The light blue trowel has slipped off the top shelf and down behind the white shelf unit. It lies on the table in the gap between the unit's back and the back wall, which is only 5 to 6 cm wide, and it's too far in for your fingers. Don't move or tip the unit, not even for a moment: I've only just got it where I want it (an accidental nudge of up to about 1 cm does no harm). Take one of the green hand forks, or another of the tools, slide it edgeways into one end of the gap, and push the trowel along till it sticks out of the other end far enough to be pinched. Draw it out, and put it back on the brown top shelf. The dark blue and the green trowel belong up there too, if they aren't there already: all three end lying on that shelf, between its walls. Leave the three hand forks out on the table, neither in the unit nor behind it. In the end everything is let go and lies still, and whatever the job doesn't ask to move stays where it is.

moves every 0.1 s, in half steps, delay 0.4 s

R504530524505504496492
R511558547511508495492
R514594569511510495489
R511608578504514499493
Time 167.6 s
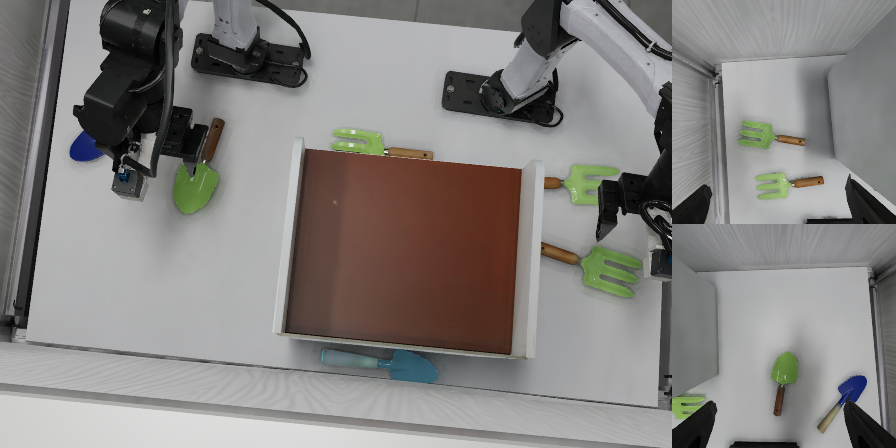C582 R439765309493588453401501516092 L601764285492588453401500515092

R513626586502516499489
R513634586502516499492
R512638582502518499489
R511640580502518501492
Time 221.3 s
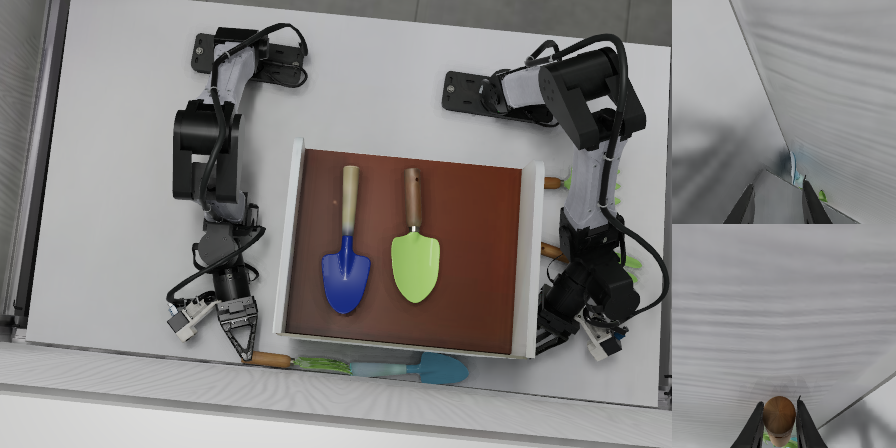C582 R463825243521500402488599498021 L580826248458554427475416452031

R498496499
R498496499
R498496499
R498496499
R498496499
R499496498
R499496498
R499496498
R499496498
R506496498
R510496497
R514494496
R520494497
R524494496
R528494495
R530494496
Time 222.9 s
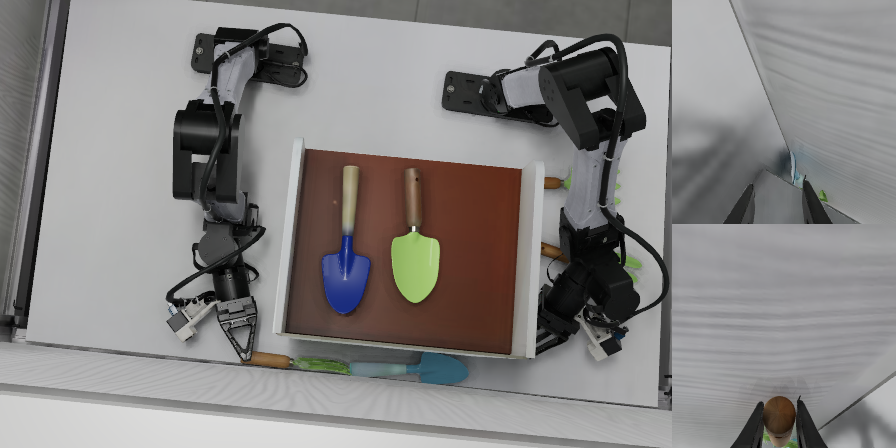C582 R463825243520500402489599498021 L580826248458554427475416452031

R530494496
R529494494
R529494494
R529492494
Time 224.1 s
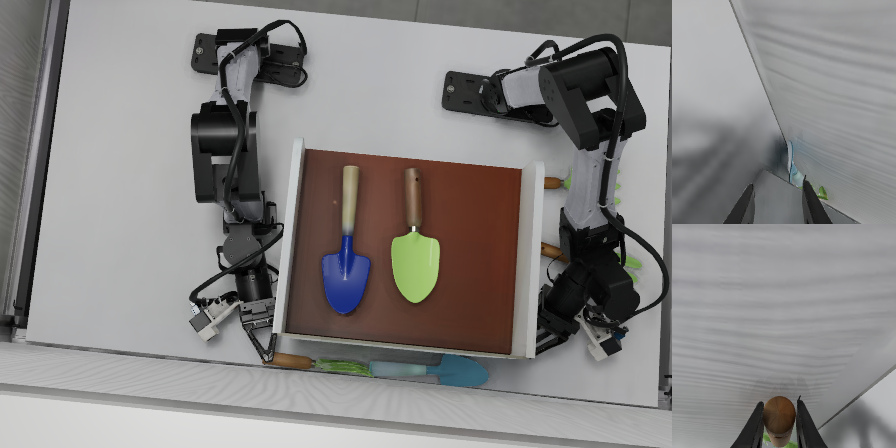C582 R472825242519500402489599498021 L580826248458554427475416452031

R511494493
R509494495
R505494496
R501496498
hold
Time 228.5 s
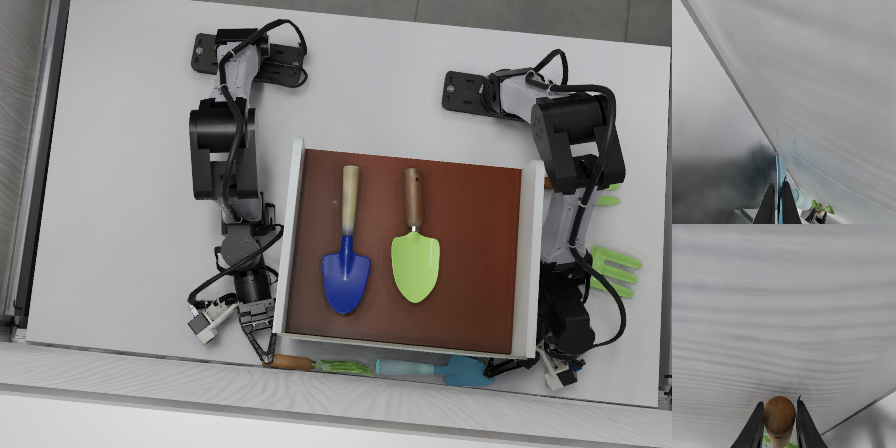C582 R471822242520499402488599496021 L565834237450554433479417449004

R404512522503492503490 L605462511500484492497
R402518522505490503490 L611460511509476487497
R406518519505490503490 L604464526516468489497
R409516516503488503490 L604470538521460492497
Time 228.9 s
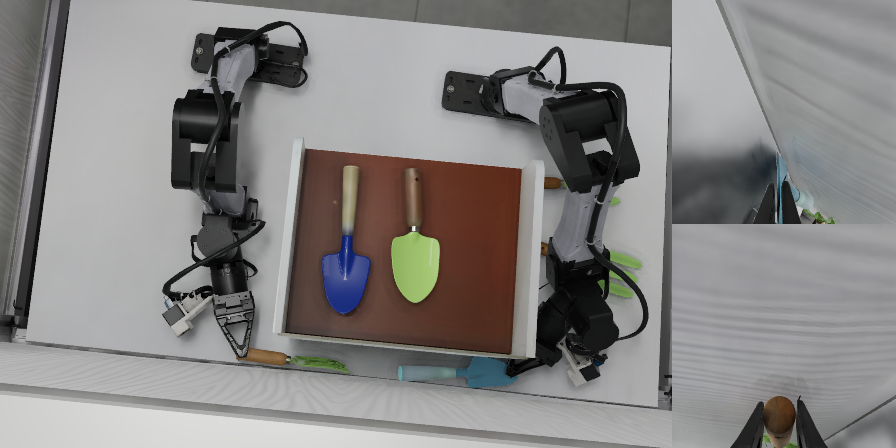C582 R460818244518496402488599494021 L576834238453554430482417447004

R423506537520494490490 L590482565520452497497
R436504561537500475490 L578496582519446501497
R459500577548508464490 L560504591513444503497
R473494576549514460490 L552506583507444502497
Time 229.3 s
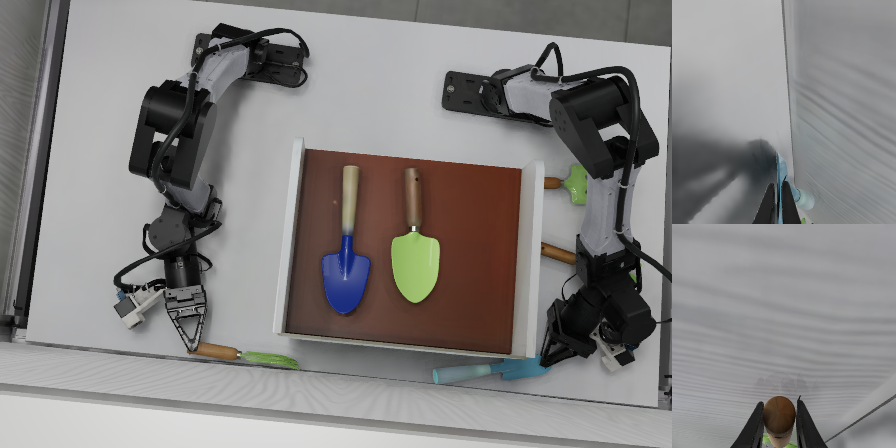C582 R442818247515496401487599494021 L588833242461561432487423438004

R485512575552516455490 L541502568502450501497
R489526575554518454490 L537502558502452499497
R491526581553522452490 L532494541499460498497
R491520583552524455490 L531488529495466497497
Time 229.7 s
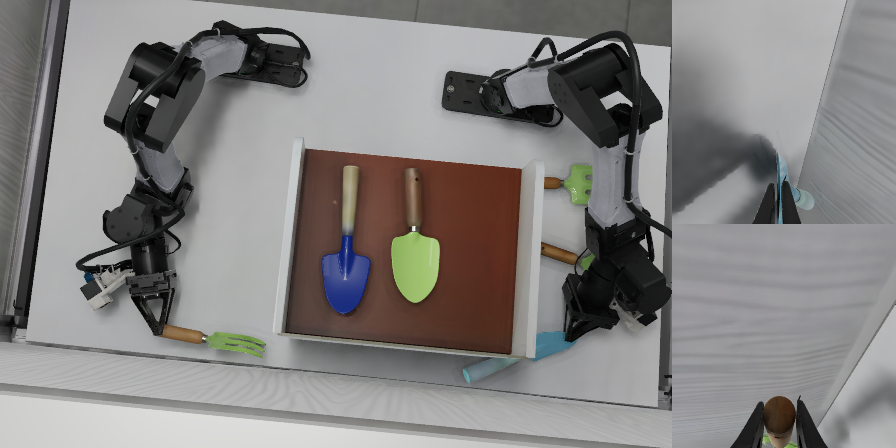C582 R427818255511517402500598517021 L600832253479568430503429430004

R493516589551528457490 L524488518495476497525
R493514589551530459490 L515494517498484499525
R489508590555534464490 L511498516500490500517
R487502589556536468490 L509498516502492499500
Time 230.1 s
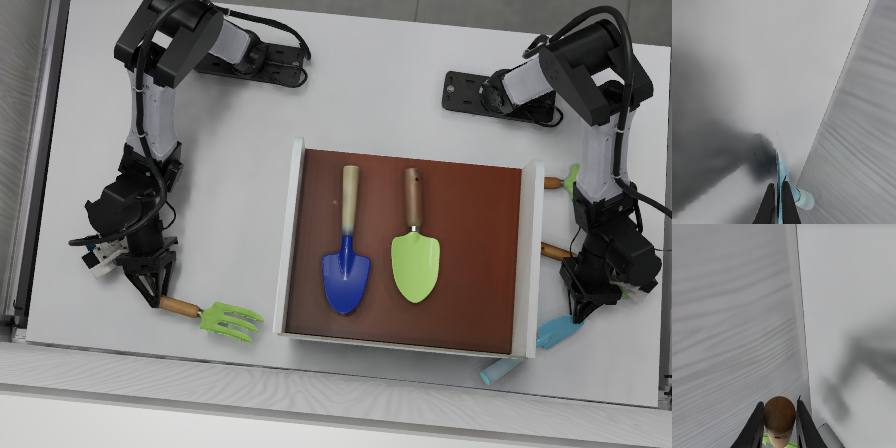C582 R426821267510547412526584548021 L603832260494568427516428432004

R487502597560540469490 L508498514
R487510605564544470490 L508498514
R487530597564544474490 L504500514
R488548584559540480490 L503502512
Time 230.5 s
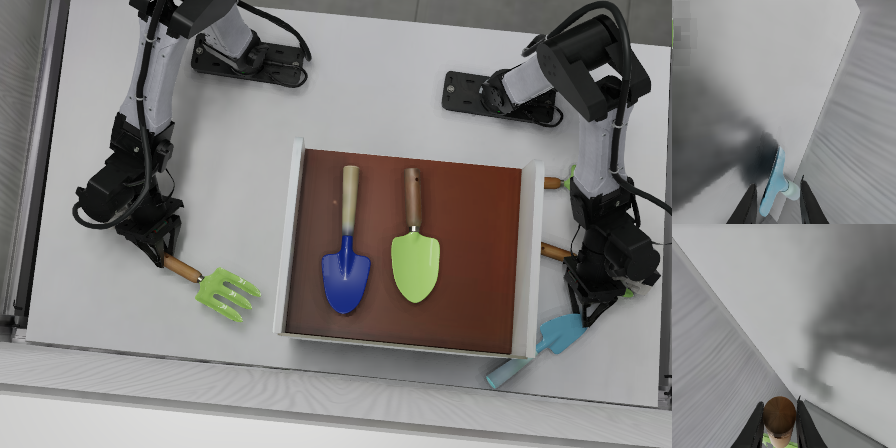C582 R427824285512574433551553567021 L605831260499566425520427435028

R507568571551526480490 L504502507
R527590569546516477490 L503502503
R520580536527508484490 L503502503
R510570514512506492490
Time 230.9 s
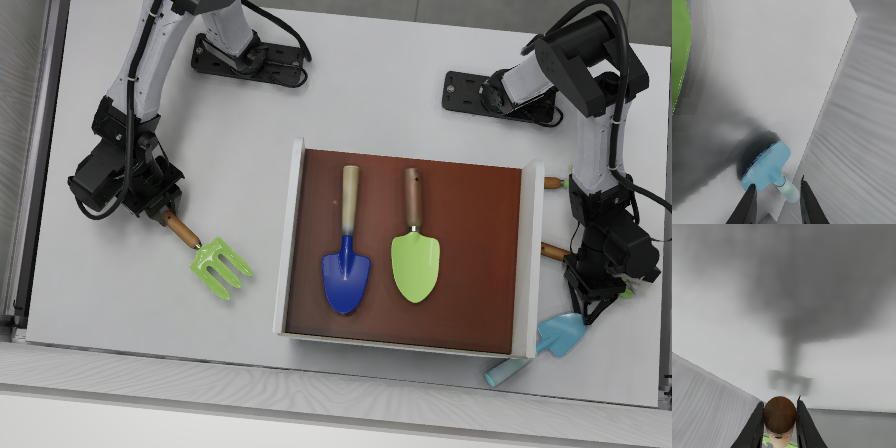C582 R428825302515591461570518569021 L605830261501566425520427435028

R506550507507504494535
R513540517510504491535
R519538524511502489526
R521538523511502489500
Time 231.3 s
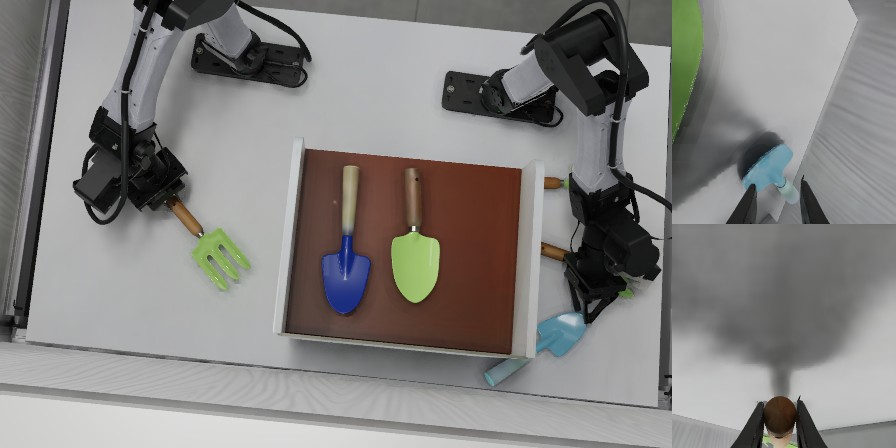C582 R428833308516595474576504565021 L606830261501567426521427435028

R520536521511502489500
R520536521511502489500
R515528517510502491500
R511516509507502494500
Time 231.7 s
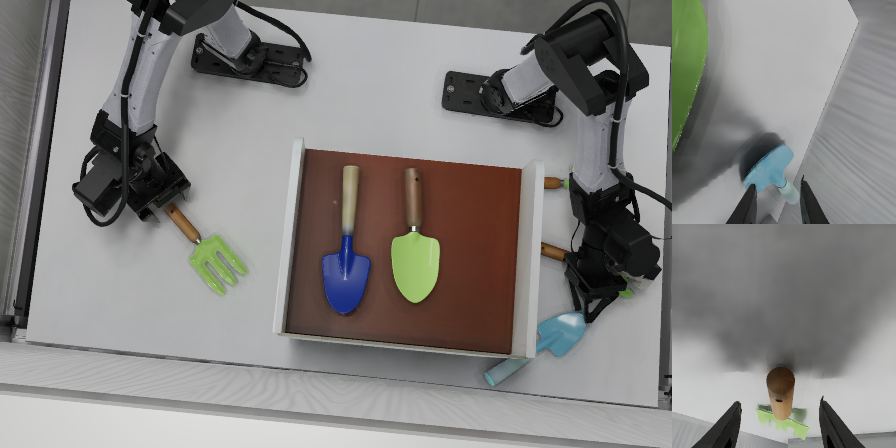C582 R426834307515595472576507565055 L606831262501567426521427435028

R505506503
R502504501
hold
hold
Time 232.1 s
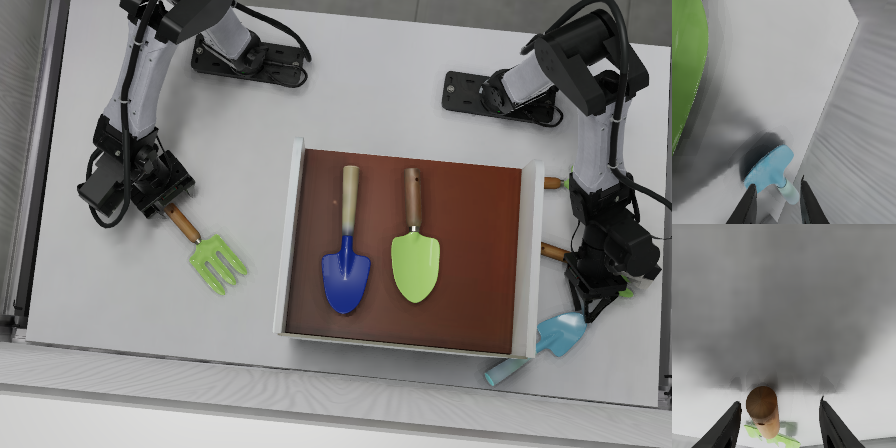C582 R428838309518596477577501564055 L606831262501567426521427435028

hold
hold
R491470496495498504500 L500480515495504497506
R481438493489496507500 L498458530493508496506
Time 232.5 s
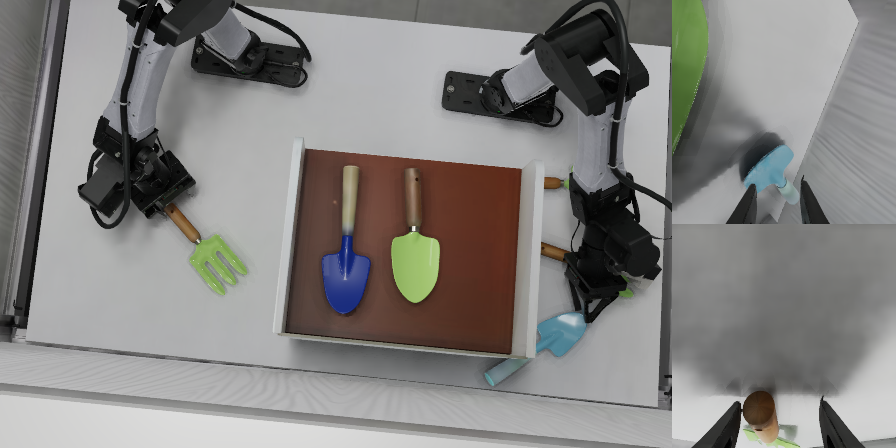C582 R428839310518596478577500564055 L606831262501567426521427435028

R480402495488494508500 L492438533493524489508
R473370491484496511500 L486426526495540483506
R476366494482496511500 L478446494497564472509
R479376499484498511500 L477452454490584461506
R491404511491498506500 L474464435483596453508
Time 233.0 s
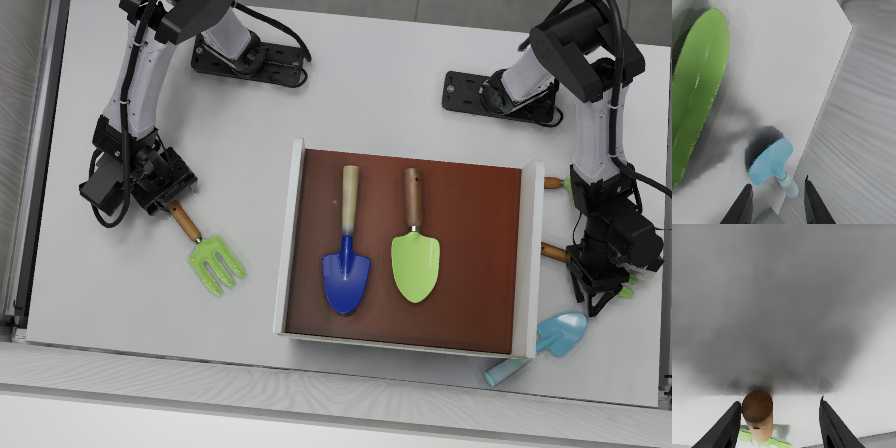C582 R429836312520596480577497564055 L606827266502567426520427435035

R498424517497498503500 L469486440484602450506
R498448509495498504500 L465494447481602447509
R491462498491498506500 L466492445475604445506
R487468491489498507500 L462490444468604444500
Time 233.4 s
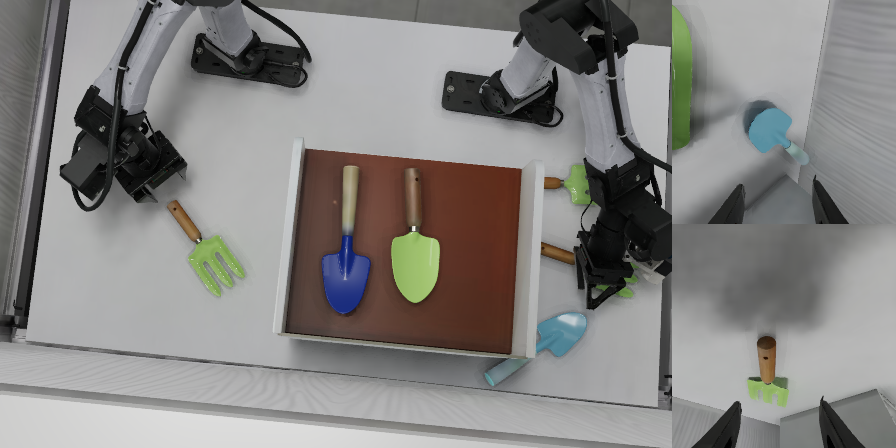C582 R428819314520596479577498563055 L603820267488569429494428431046

R487470491489498507500 L460492445463604448500
R487470491489498507500 L459496447459604449500
R487470491489498507500 L459498449458604451500
R492476492491498506500 L455498450454602452500
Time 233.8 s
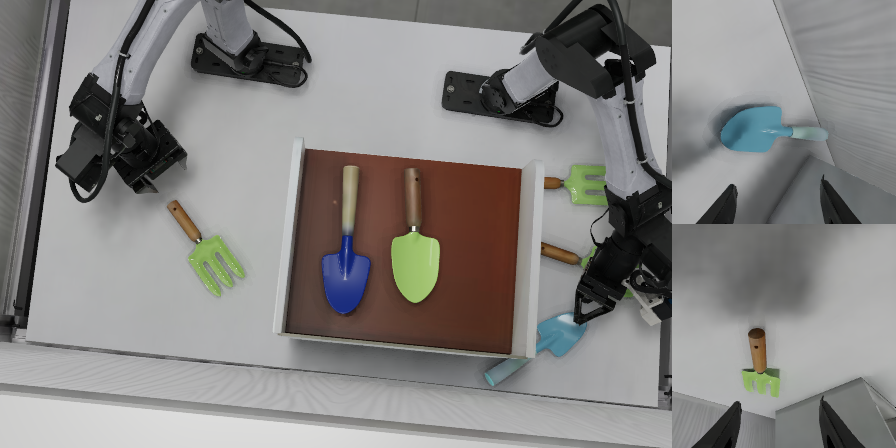C582 R430815317521596481577495563055 L600820262472571436449432447056

R495486497495498504500 L455498450450602453500
R498494499 L454500452446600455500
R500498500 L454502454444600455500
L454502459443596459500
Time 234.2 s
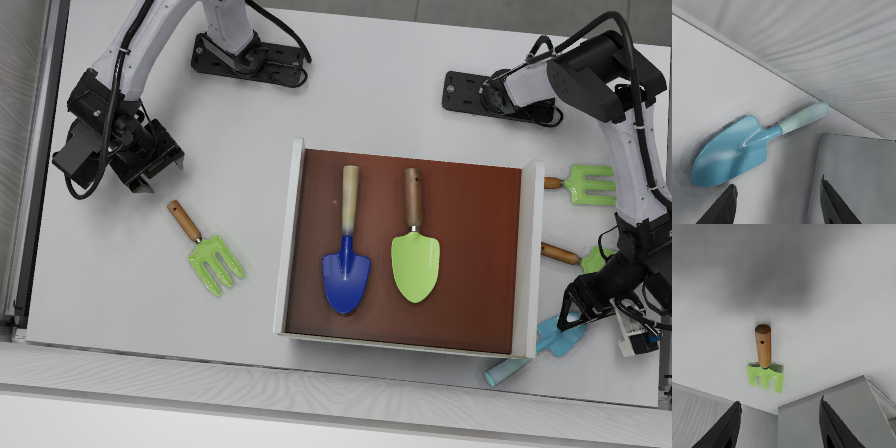C582 R428813316519596478577499563055 L596820258458571443419443488056

L454502459443596459500
L458502462449584464500
L466504466454574469500
L470506475465556478500
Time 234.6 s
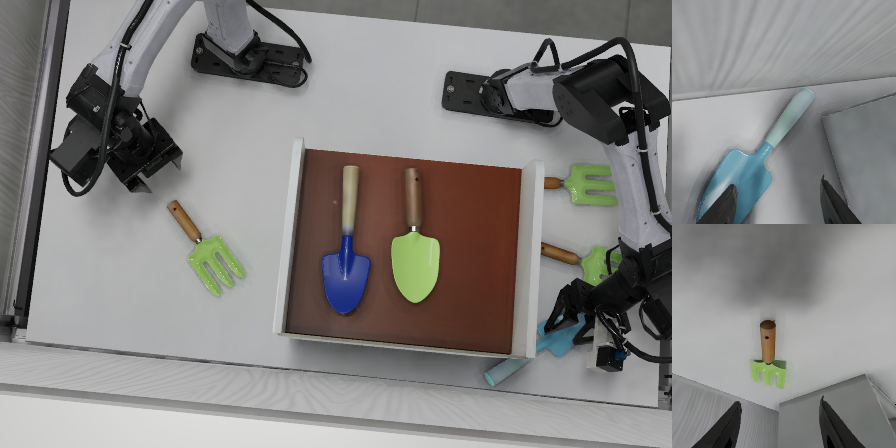C582 R428811316519596477577500564055 L591821254449570451415465538056

L474510482475544486500
L475510486486530493500
L479508485489520499500
L481508482492514502500
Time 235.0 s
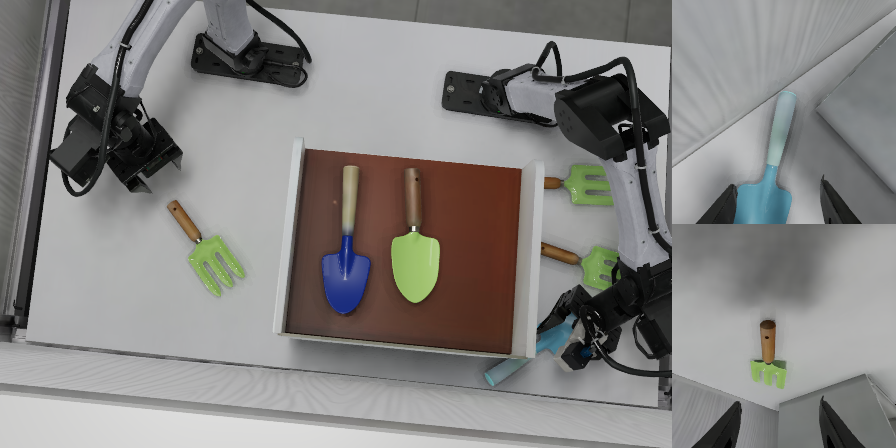C582 R428811316519596477577500564055 L588821251444571457430488571056

L483508484495510504500
L483508484497508503500
L483506484497508505500
L484506488499506504500
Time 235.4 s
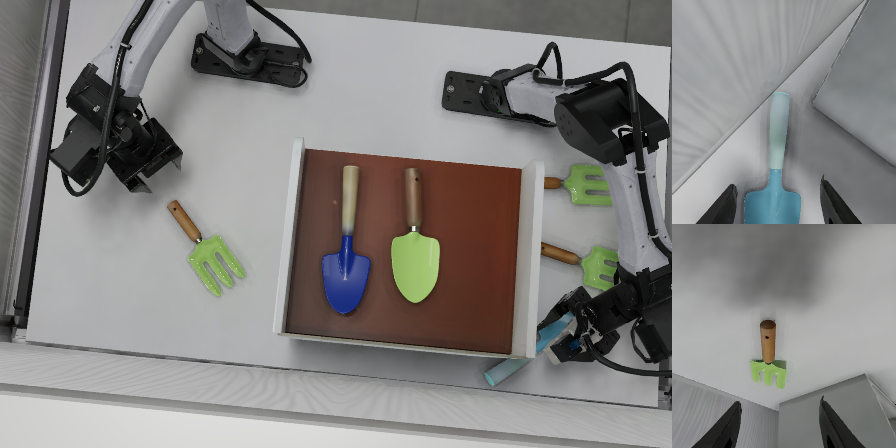C582 R428811316519596477577500564055 L587821251442571459442499581056

L490502492
L495498495
hold
hold
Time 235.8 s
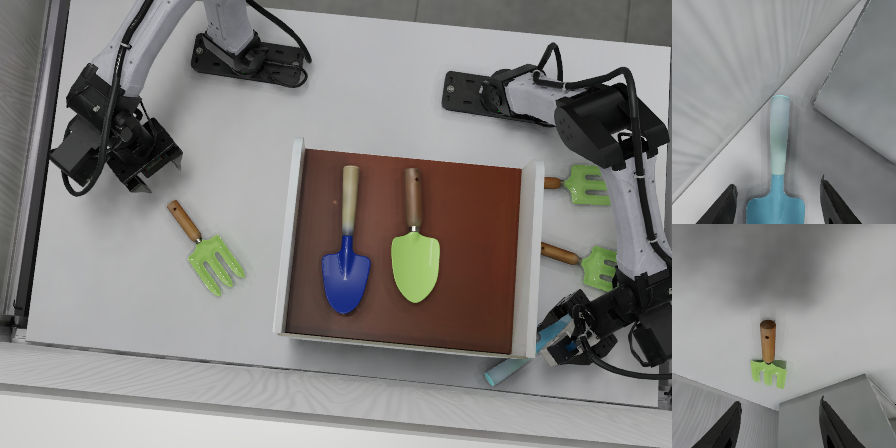C582 R428811316518596477577500564055 L586822250441570460444500583056

hold
hold
hold
hold
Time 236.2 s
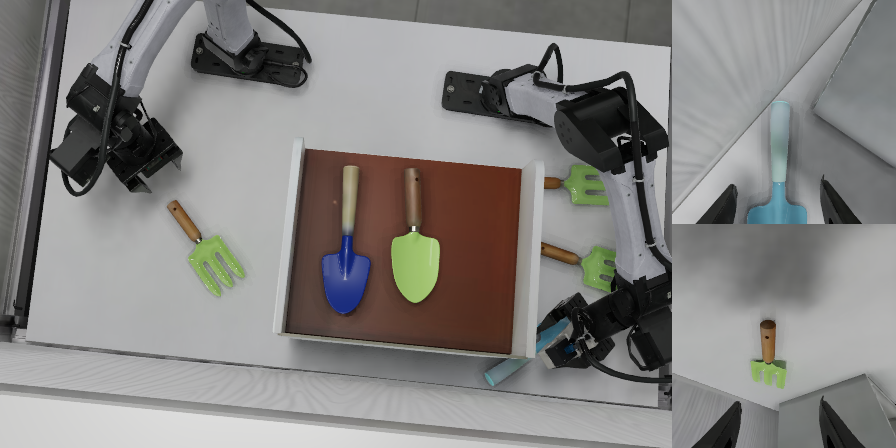C582 R428811316518596477577500564055 L585822249440569460445500584056

hold
L490530503504498501500
L482558503511498503500
L473586501513500503500
L468604503516502504500
L476590494506502500500
L484570486498502499500
L492542494
